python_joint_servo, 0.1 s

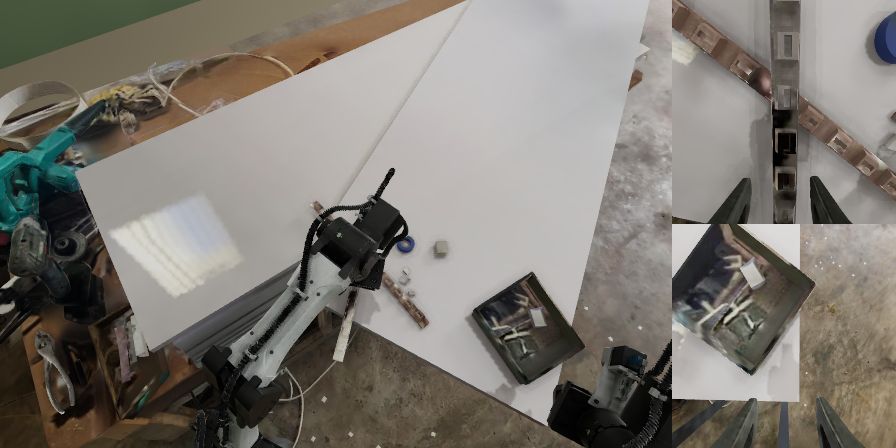R joints -6 79 99 -78 -2 -2, 307 -258 325, 53 -2 -85, -5 -100 -1, 42. L joints -16 110 122 -88 -7 -27, 386 142 257, 27 4 -96, 21 -98 1, 41. Camera 97 52 970, 46 21 -86, 42 -91 0
right.servo_j([-0.103, 1.380, 1.731, -1.362, -0.035, -0.043])
right.gripper.move(0.042)
left.servo_j([-0.274, 1.919, 2.128, -1.533, -0.114, -0.472])
left.gripper.move(0.041)

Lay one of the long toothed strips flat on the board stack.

right.gripper.move(0.043)
left.servo_j([-0.274, 1.900, 2.054, -1.442, -0.141, -0.474])
